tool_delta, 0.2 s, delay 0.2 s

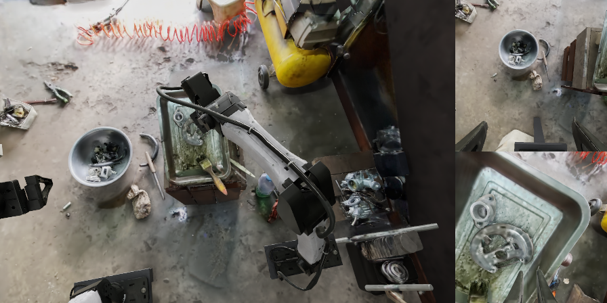R -60 681 350, -16 87 46, 79 -16 59, 12. L -427 514 92, -9 88 47, 98 1 18, 92. Camera 1156, 0 95 32, 100 0 0

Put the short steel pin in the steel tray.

R435544497499491502499 L500500500500500500500
